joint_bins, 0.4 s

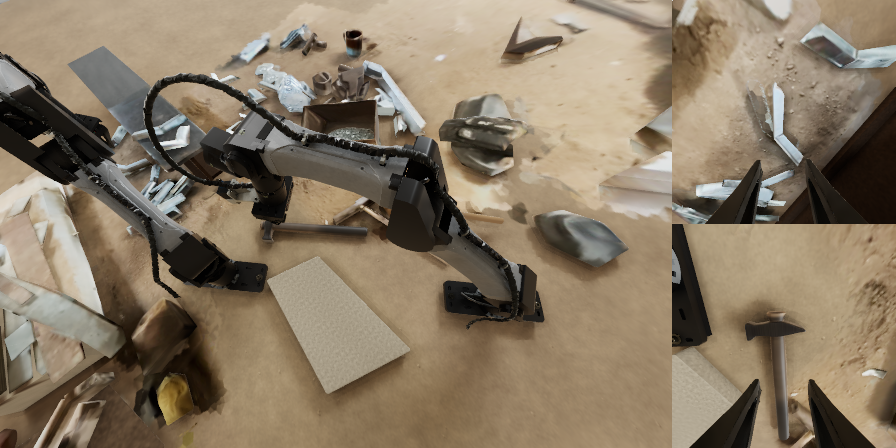R joints 73 145 142 -78 -1 -15, 148 188 89, 3 15 -99, 100 -2 3, 49. L joints 54 145 141 -77 -2 -32, 302 738 88, 8 15 -99, 100 -6 7, 44. Camera -88 -4 575, 40 9 -91, 11 -99 -6

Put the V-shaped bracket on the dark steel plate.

128 127 125 130 128 127 134 128 130 131 126 128 128 122
